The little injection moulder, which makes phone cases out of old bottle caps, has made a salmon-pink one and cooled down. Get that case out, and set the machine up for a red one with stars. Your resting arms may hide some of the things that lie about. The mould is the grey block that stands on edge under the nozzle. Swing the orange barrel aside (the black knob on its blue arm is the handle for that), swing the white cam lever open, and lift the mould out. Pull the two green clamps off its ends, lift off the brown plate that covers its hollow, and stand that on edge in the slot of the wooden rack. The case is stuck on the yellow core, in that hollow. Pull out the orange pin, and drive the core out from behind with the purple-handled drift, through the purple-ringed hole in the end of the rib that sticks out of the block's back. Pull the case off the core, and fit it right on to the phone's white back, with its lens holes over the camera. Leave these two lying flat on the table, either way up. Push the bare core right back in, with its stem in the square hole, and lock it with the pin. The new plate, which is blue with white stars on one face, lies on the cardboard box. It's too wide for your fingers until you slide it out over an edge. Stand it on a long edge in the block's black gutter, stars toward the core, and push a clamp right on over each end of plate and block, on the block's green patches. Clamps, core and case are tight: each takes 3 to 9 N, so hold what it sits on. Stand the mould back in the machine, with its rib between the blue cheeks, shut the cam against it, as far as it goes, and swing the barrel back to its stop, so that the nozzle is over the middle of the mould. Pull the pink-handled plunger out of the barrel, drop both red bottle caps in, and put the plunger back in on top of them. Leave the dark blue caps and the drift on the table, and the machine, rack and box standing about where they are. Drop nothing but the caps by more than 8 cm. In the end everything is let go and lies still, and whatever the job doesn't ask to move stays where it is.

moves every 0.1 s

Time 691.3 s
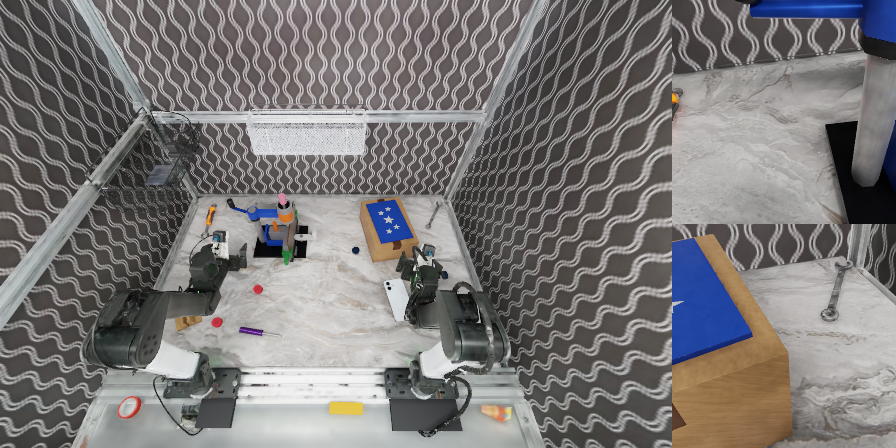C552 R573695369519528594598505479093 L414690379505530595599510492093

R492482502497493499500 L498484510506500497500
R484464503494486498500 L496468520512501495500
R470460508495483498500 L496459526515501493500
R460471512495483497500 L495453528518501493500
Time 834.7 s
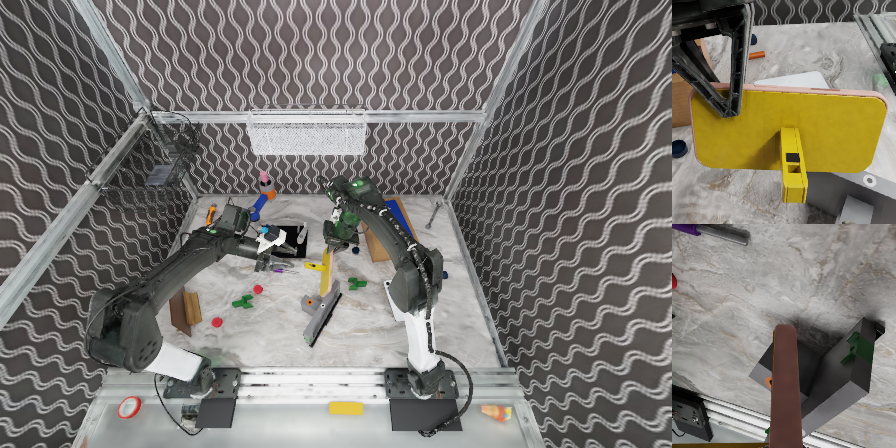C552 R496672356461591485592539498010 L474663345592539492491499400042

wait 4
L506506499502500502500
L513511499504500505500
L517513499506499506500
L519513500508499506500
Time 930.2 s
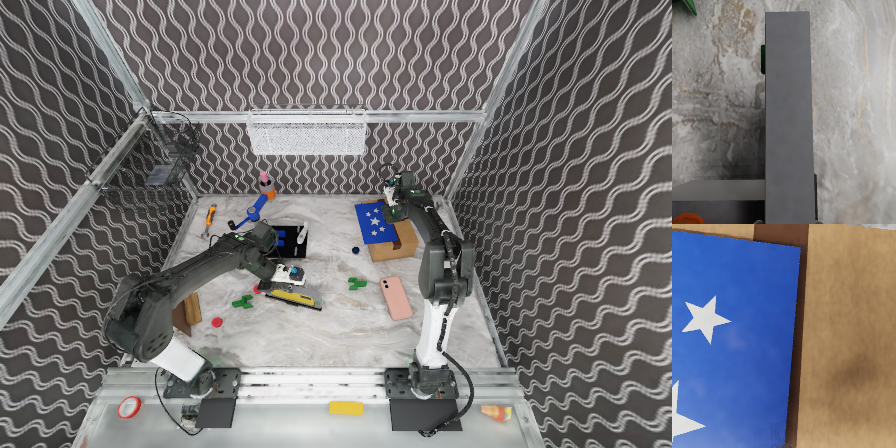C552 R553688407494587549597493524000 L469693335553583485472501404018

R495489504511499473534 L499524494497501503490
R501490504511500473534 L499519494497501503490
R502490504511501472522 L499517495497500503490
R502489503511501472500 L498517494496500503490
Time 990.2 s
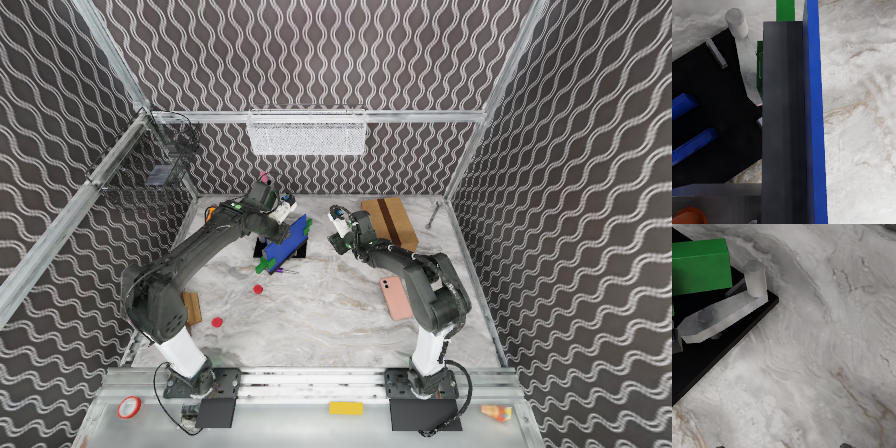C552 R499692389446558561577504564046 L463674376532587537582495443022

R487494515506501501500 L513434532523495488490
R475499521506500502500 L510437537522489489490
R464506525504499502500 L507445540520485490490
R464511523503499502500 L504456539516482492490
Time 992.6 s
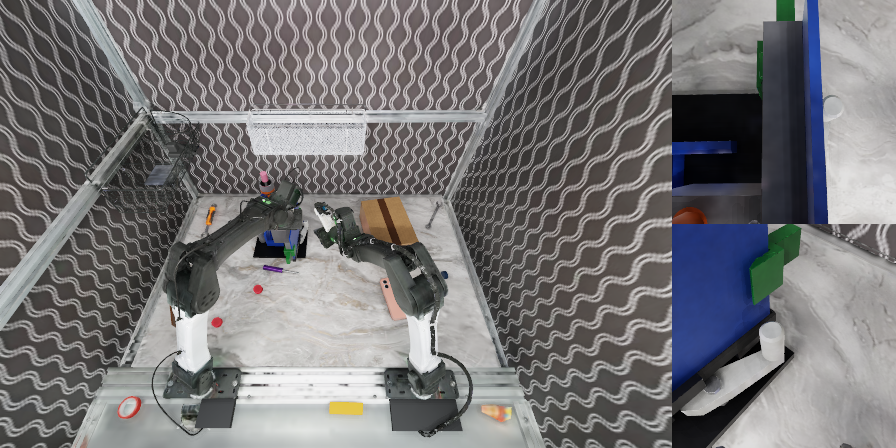C552 R486694398444553564576502565046 L464684396506584554600496495022

L491455517517496496490
L492452518517496496490
L492452518517496496490
L492452518517496496490
L492452518517496496490
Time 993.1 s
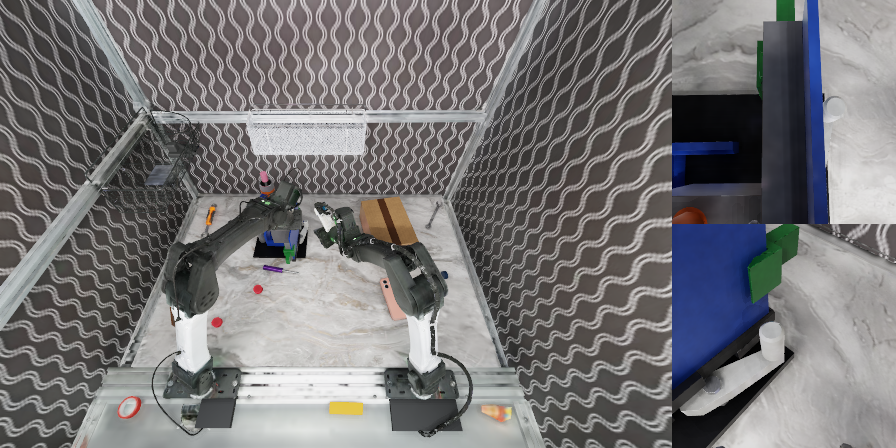C552 R486694398444553564576502565046 L464685396506584554600496495022

L493454517517496497490
L495461514514497497490
L500475511510498498490
L503490507506500498490
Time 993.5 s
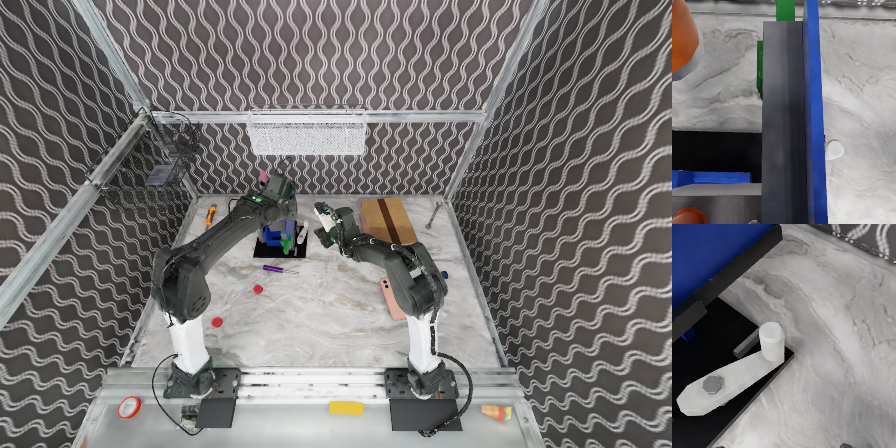C552 R486694398444553564576502565046 L461672400506575566600493499022

L504501505
L504504502
L503506501
L503507500
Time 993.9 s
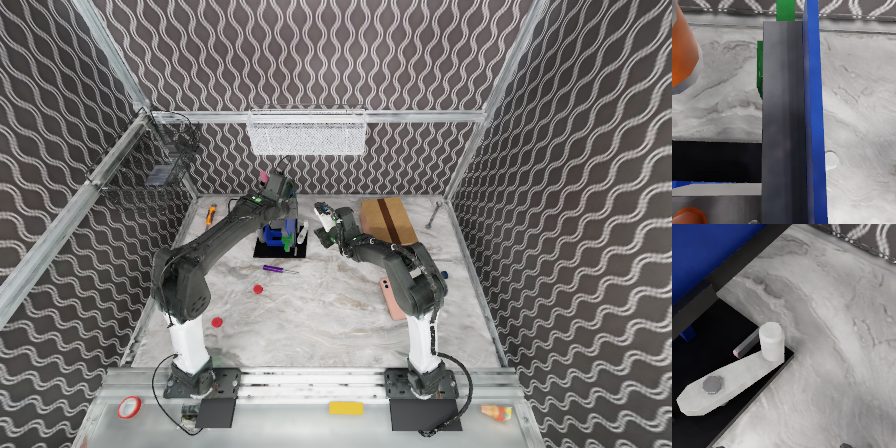C552 R486694398444553564576502565046 L462671401507574567600492499022

L503507499
L502507499
L502506499
L502505499
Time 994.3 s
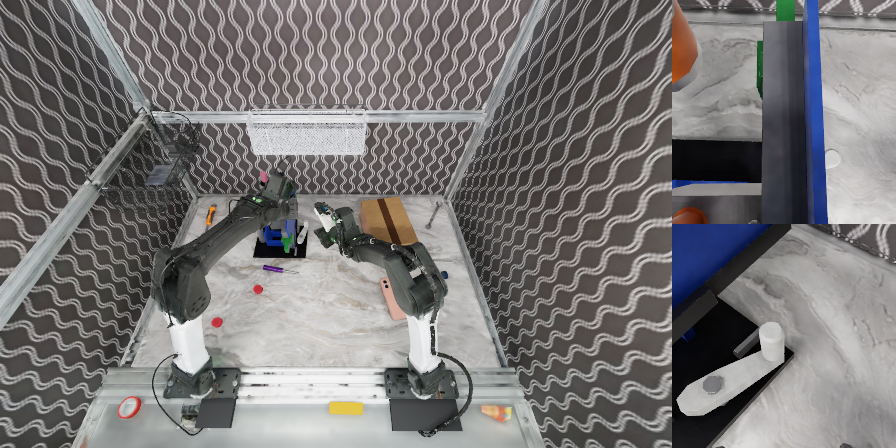C552 R486694398444553564576502565046 L461672401506574567600493499022

L503504500
L503503500
L502503500
L502511500496501501490
L501518500494501503490
L501523500492501503490
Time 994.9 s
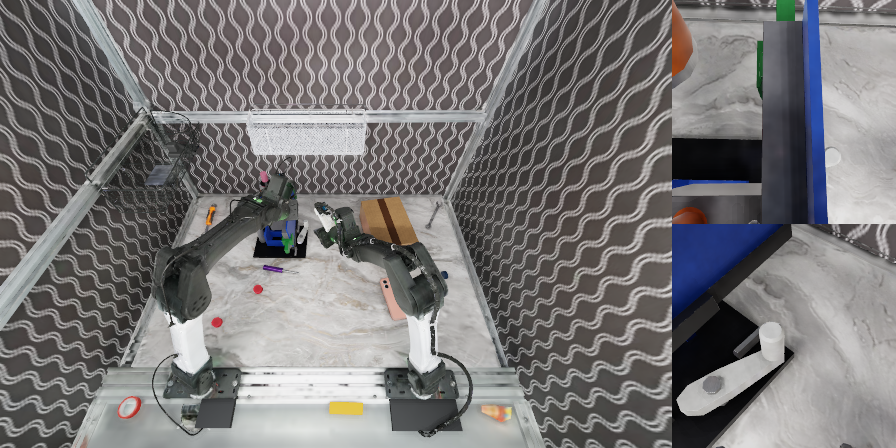C552 R486694398444553564576502565046 L462674401506575566600493498022

L501524500492500504490
L501517499493500503490
L499507498495500502490
L497500497496500501490
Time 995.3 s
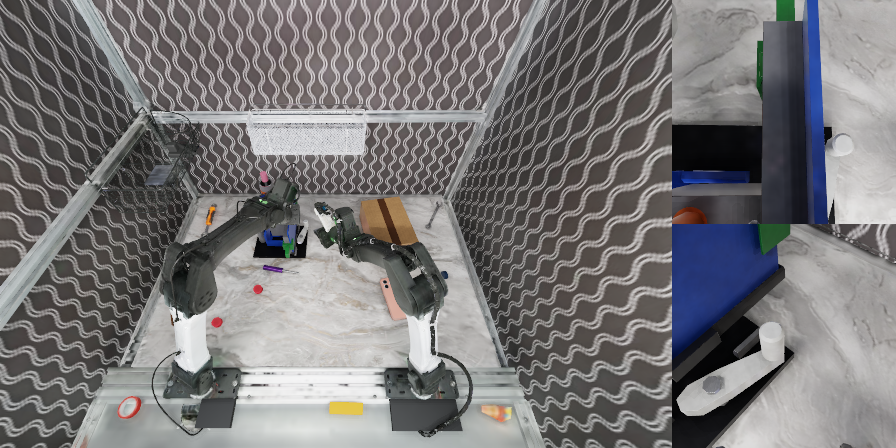C552 R486694398444553564576502565046 L462681401505579561600496498022

L498500497496500501490
L498504497496500502490
L497507497495500503490
L497510498494500503490
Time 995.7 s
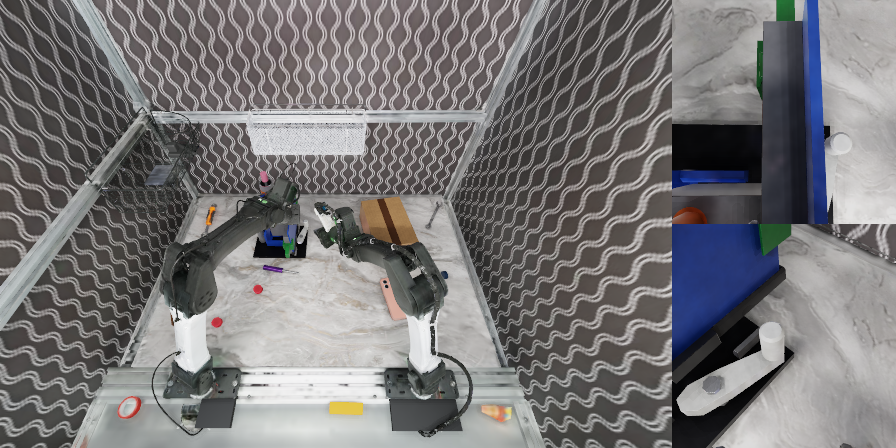C552 R486694398444553564576502565046 L462680401505579561600495498022

L497511498494500503490
L497509497495499503490
L496505497496499502490
L496503497496499502490
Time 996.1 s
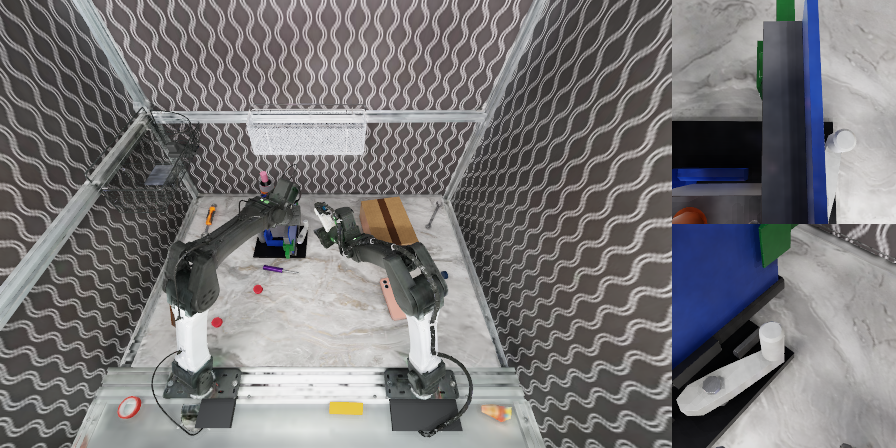C552 R486694398444553564576502565046 L462683401504580560600497498022

L496503497496499502490
L497502497496499502490
L497503497497499502490
L497503497
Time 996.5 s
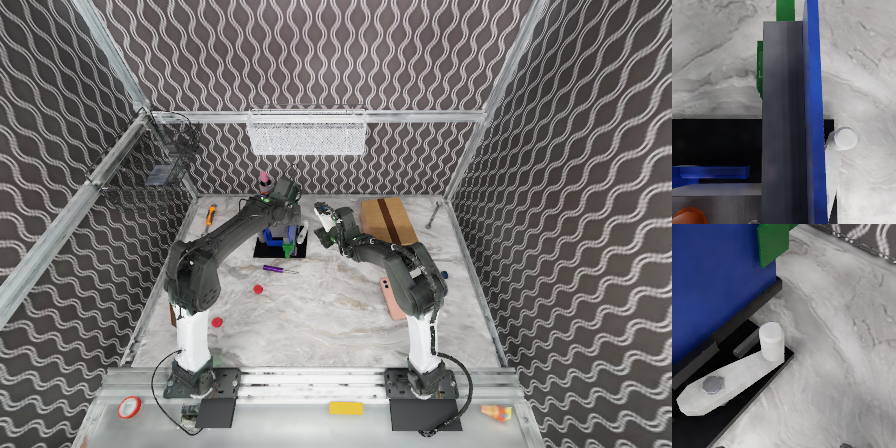C552 R486694398444553564576502565046 L462682401504581558600497498022

L497503498
L497503499
L498501500
hold
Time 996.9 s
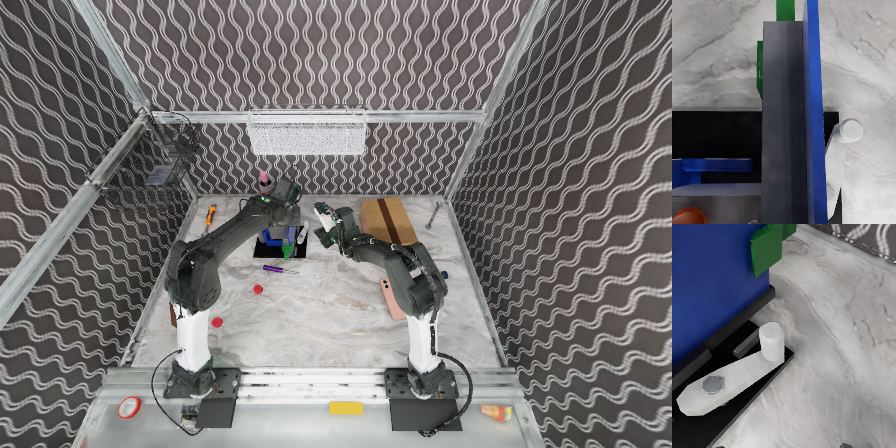C552 R486694398444553564576502565046 L462684400503582557600498498022

L499499501
L499498501
L497496503503500500490
L496494504505501500490
L496495504505501500490
L496496503505501500490
L497495500504501500490
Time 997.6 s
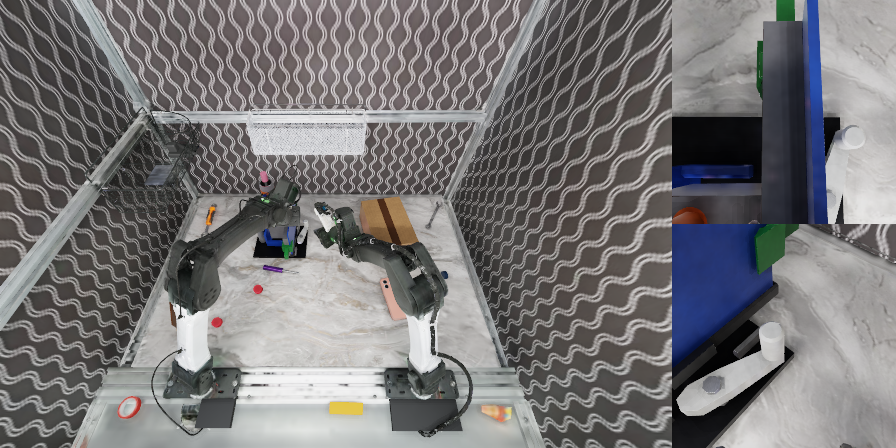C552 R486694398444553564576502565046 L461684401503582558600498498022

L497493500503501500490
L497491500503501500490
L498490500504501500490
L498491500503501500490
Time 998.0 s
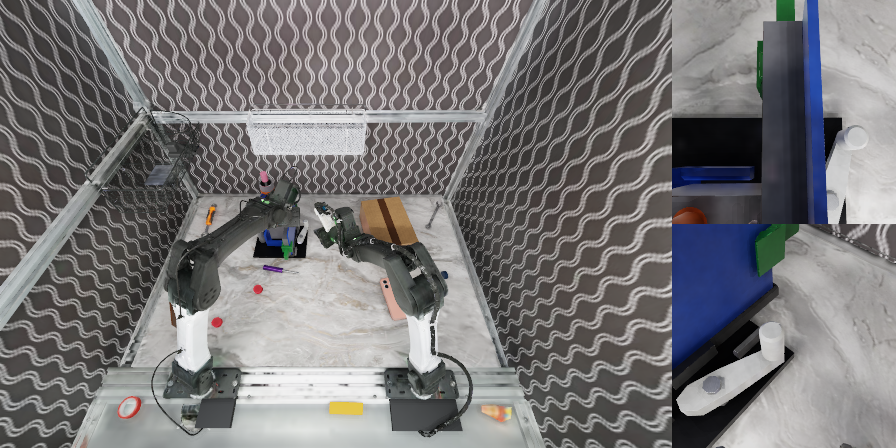C552 R486694398444553564576502565046 L461685401503581558600499497022

L498490499
L499488500
L499489500
L499494500
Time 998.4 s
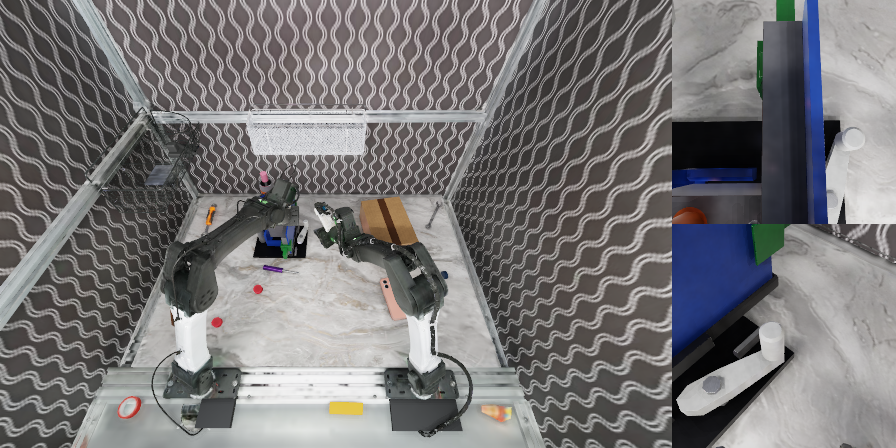C552 R486694398444553564576502565046 L461682401504580560600498496022

hold
L500504500
L500505500
L500504500
L500504500
L500509500
L500514501
L500518501
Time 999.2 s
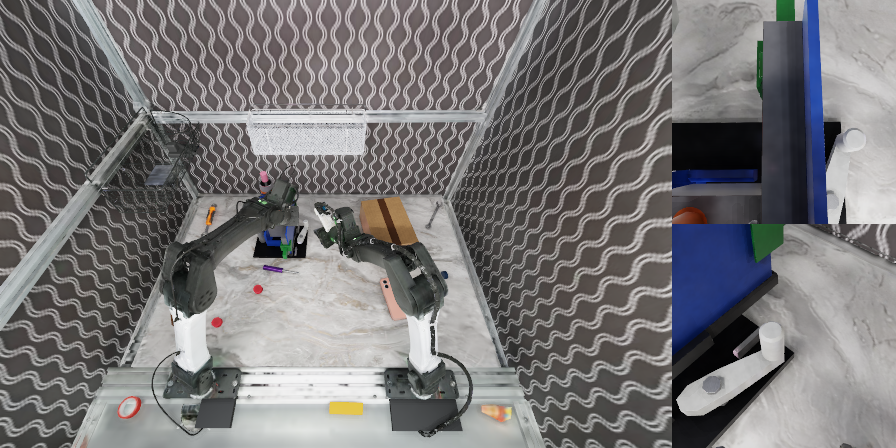C552 R486694398444553564576502565046 L460683401504580560600498496022

L500519501
L501519502
L501519503
L506525502499501500490
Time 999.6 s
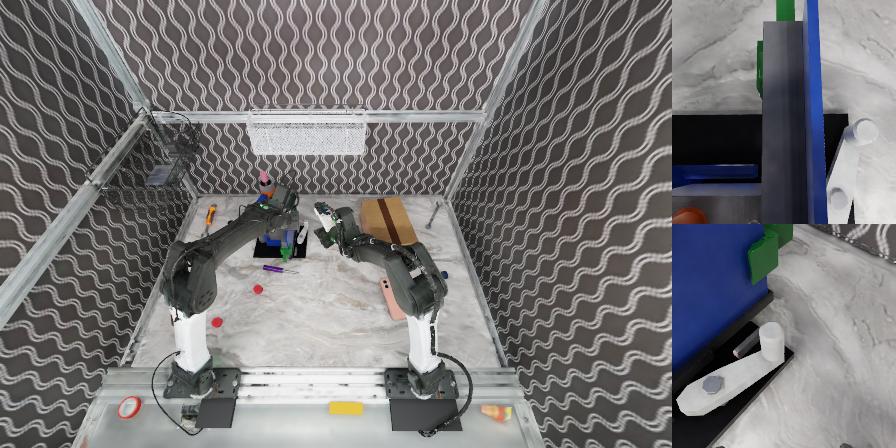C552 R486694398444553564576502565046 L460687400503580559600499496022

L510529501498502501490
L513533499496502502490
L514535498496502502490
L508528500498501501490
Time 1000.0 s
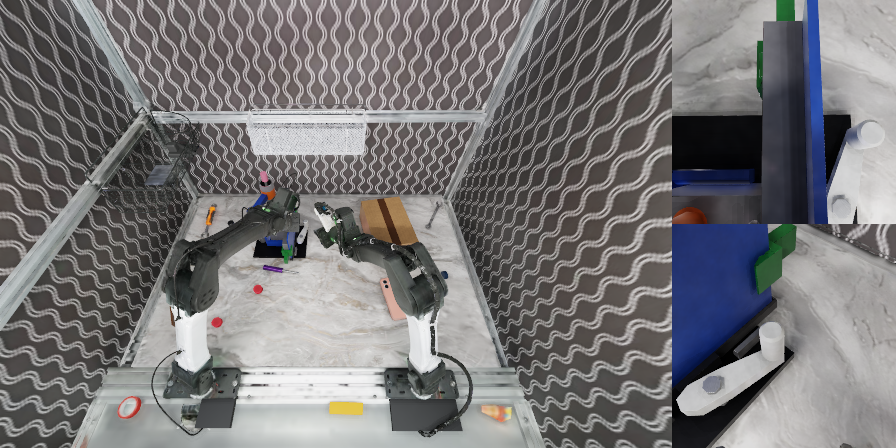C552 R486694398444553564576502565046 L460691401503580560600499496022

L503519502500500499490
L503516502
L505515502
L506517500
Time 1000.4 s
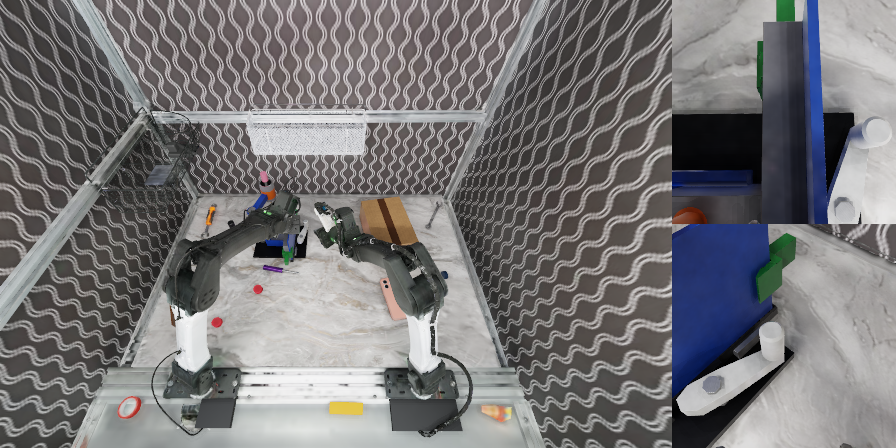C552 R486694398444553564576502565046 L460694401503580561600499496022

L506520499
L506523499498501500490
L506523499
L506523499
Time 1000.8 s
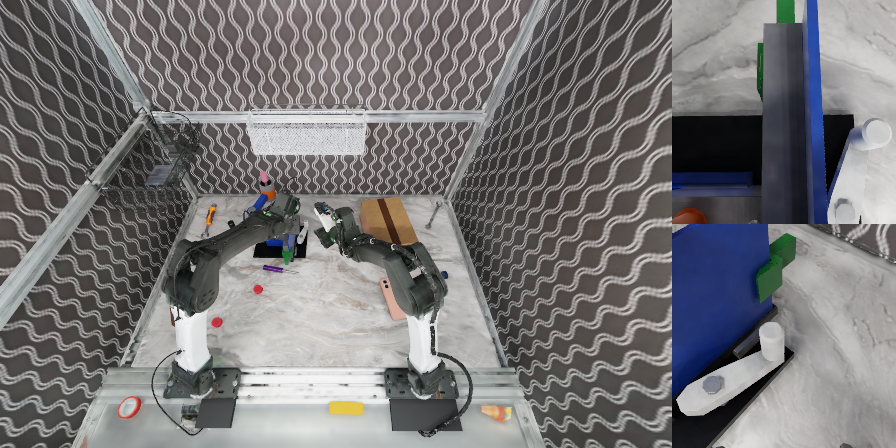C552 R486694398444553564576502565046 L460694401503579561600499496022

L506522499
L506523499497501500490
L505522499
L505522499
L505522499
L505522499
L504522499
L505522499
L505522499
L505522499497500500527
L504522499497500500527
L503525496495501500518
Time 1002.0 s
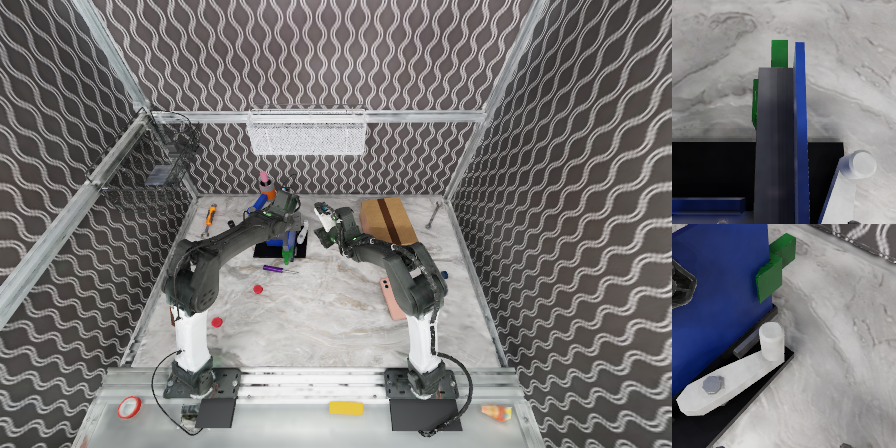C552 R486694398444553564576502565046 L462690405505573568600496497047

L499533487489501503500
L497536484487501504500
L498531484488501503500
L495505485491501502500
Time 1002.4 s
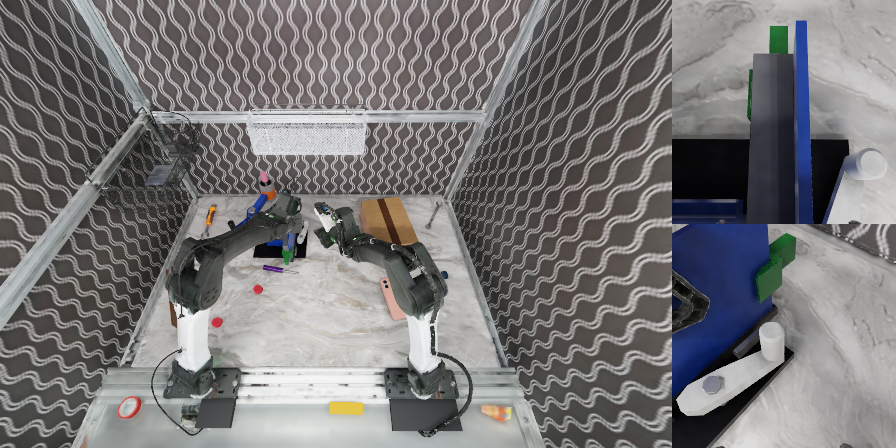C552 R486694398444553564576502565046 L462694405504575566600497497047

L493487486492501502500
L491475486493500502500
L490460488497501501500
L491445492502501500500
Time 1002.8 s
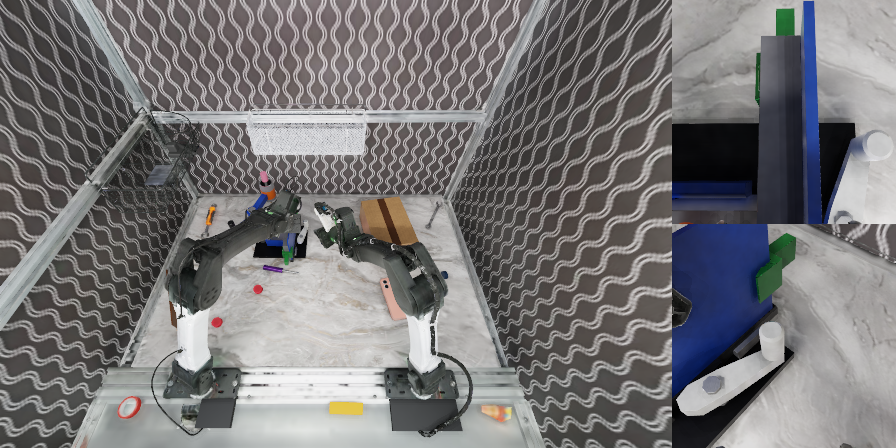C552 R486694398444553564576502565046 L461693402502579562600500497047

L490435493506501499500
R489509506499496499500 L484445489510501499500
R479518513498492498500 L477463482512501499500
R477520515498491498500 L476480481510501501500
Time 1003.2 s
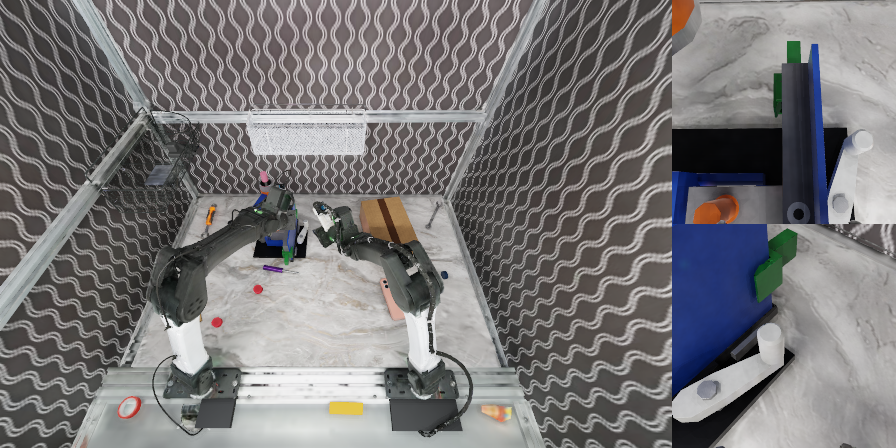C552 R485695400444554563575502566046 L458682399504574567600498496047

R472520519499489499500 L473481483514500501500
R470516521500489500500 L471471486520501500500
R472509520501490500500 L474467488520500499500
R475506519502493501500 L473454491524500498500
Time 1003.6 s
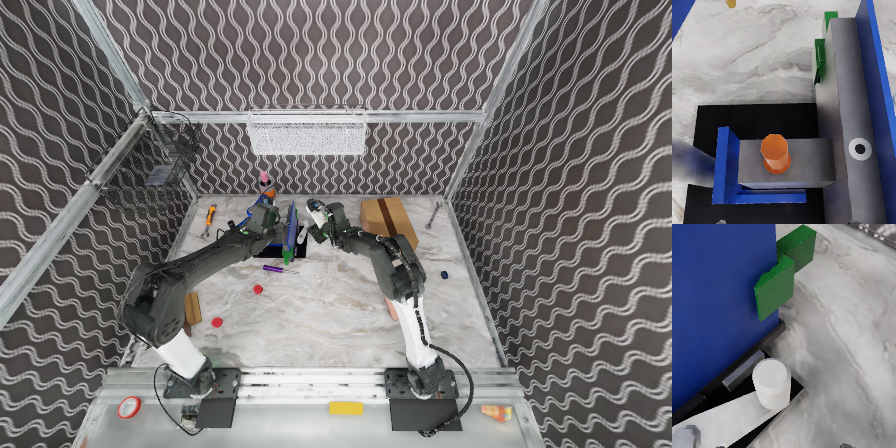C552 R478703407440555558571502571046 L449685390504569572600500495047

R478505517502496501500 L474449493526501498500
R480502515502497502500 L476457490522501499500
R481504512502497501500 L474454489522501500500
R484507509501497501500 L474452488524501499500
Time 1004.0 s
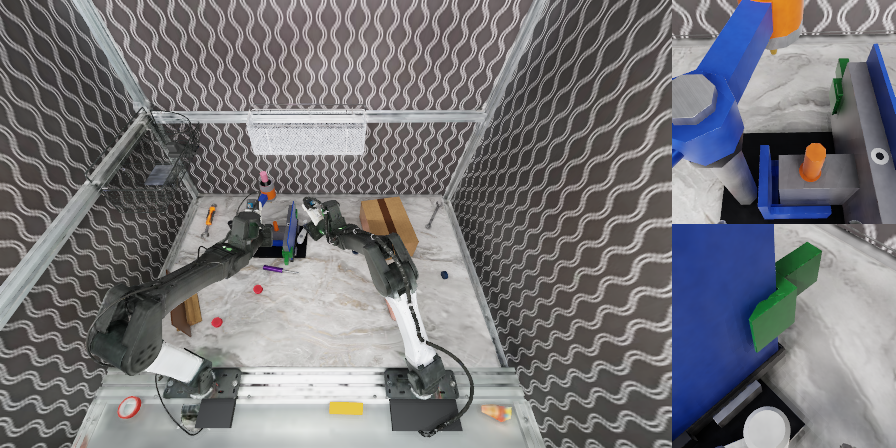C552 R474705412439554558570501572046 L441676386505553585600499495047

R485506508501497501500 L476457487521501500500
R488505505 L474458485522502500500
R491502502 L475458484524503500500
R491498501 L478466484521503500500
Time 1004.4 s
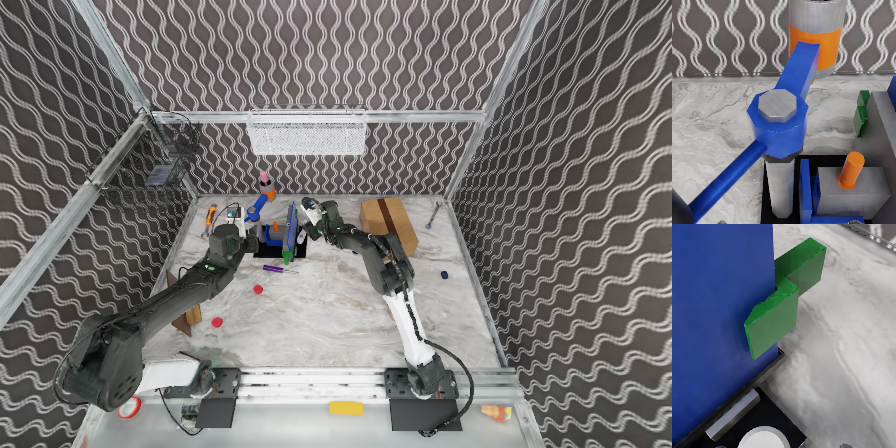C552 R473707414439554558569502572046 L432670381504539592600499496047

R491497501 L478472483523503499500
R491497501 L477477482525504499500
R492498501 L482481485521504500500
R493499500 L482483485522504500500
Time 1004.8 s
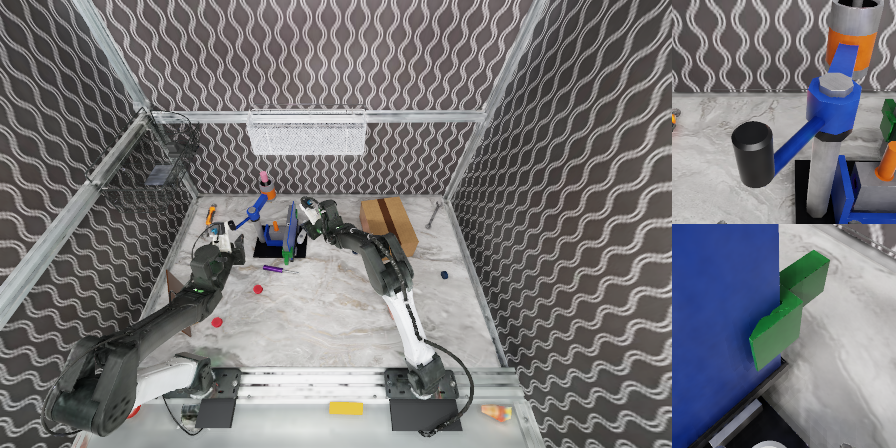C552 R472706414438553558569501572046 L422672374502526596600499498047

R496501499 L484481486525505500500
R498501499 L482487484524504500500
R499500500500499500466 L491481490519504500500
R500499501500500500466 L502472498516505501500
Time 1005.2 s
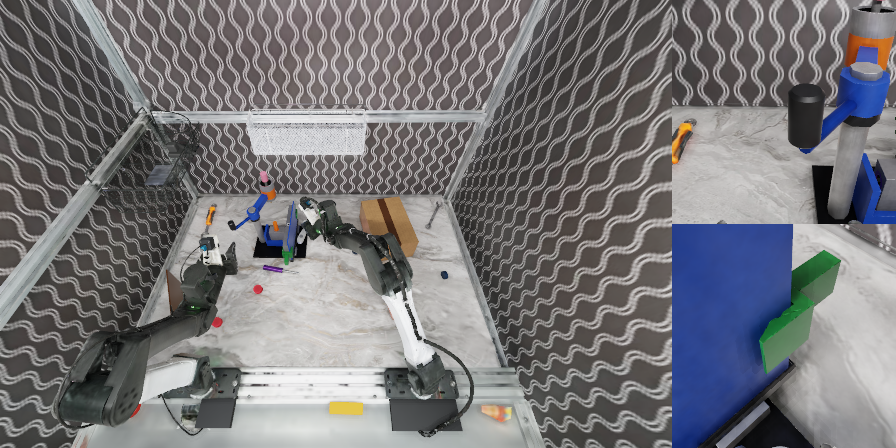C552 R471706414437553557568502573030 L415676370502514599600498498047

R500499501500500500482 L506469501513505501500
R501499502501501499495 L505477501509504501500
R501499502501501500495 L503484501506503501500
R501499502501501500495 L503487500505503501500
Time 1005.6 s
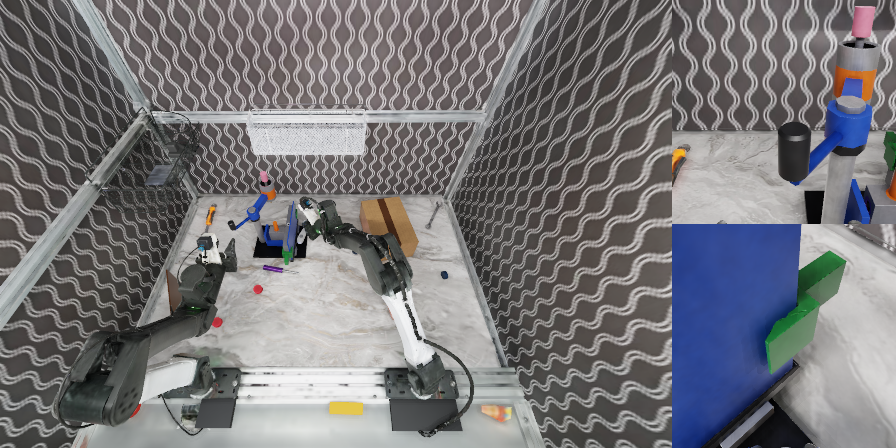C552 R470706414437553556567502574018 L417670370505505600600498495047

R513490501503501501505 L502489500504502501500
R524480501505502502500 L501491500503501501500
R527481495505501501500 L501494500
R529483489504501501500 L500495501
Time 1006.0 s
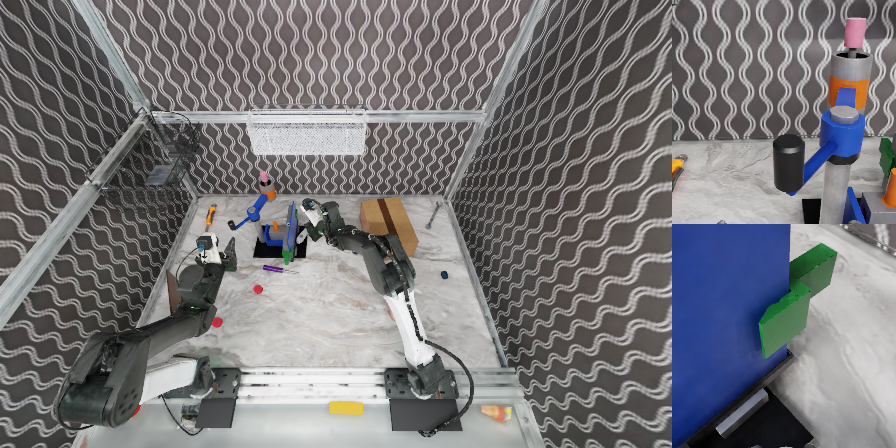C552 R472706413436552557567501574018 L417669370507503600600499493047

R526483486503501501500 L500497501
R523483483503501501500 L500498501
R514484478 L500498501
R506485473503499501500 L500498501
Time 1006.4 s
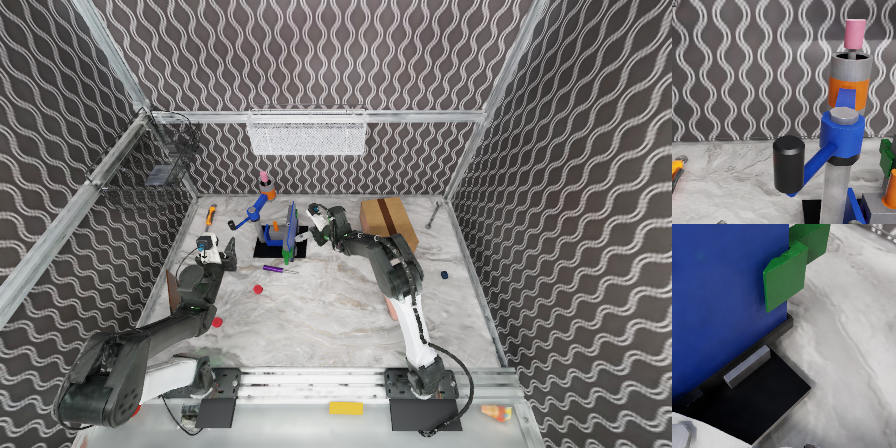C552 R478706407437552557567501574018 L417668370507502600600499493047

R503495475499499500500 L500498501
R504505479496500499500 L500498501
R504516475492499497500
R504525469488498495500
